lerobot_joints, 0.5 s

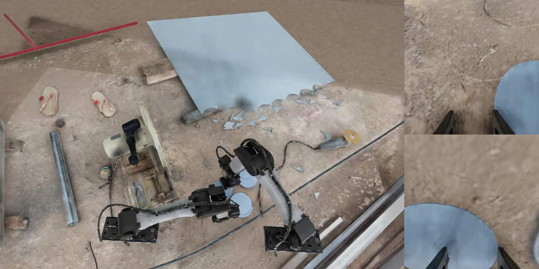R joints 34 166 82 -6 -3 9, 295 -100 15, -3 5 -100, 42 -91 -6, 51. L joints -72 181 98 -10 -53 -89, 239 2 14, 75 27 -61, 30 -95 -6, 40. Camera -111 44 1224, 52 1 -85, 5 -100 2
{"right_j1.pos": 33.7, "right_j2.pos": 165.6, "right_j3.pos": 82.0, "right_j4.pos": -6.5, "right_j5.pos": -3.3, "right_j6.pos": 9.2, "right_grip.pos": 55, "left_j1.pos": -72.4, "left_j2.pos": 180.6, "left_j3.pos": 97.9, "left_j4.pos": -10.1, "left_j5.pos": -52.6, "left_j6.pos": -89.4, "left_grip.pos": 43}

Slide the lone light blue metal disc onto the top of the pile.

{"right_j1.pos": 35.6, "right_j2.pos": 162.2, "right_j3.pos": 81.2, "right_j4.pos": -9.4, "right_j5.pos": -4.4, "right_j6.pos": 9.9, "right_grip.pos": 54, "left_j1.pos": -72.4, "left_j2.pos": 180.7, "left_j3.pos": 98.8, "left_j4.pos": -8.3, "left_j5.pos": -49.0, "left_j6.pos": -88.5, "left_grip.pos": 45}
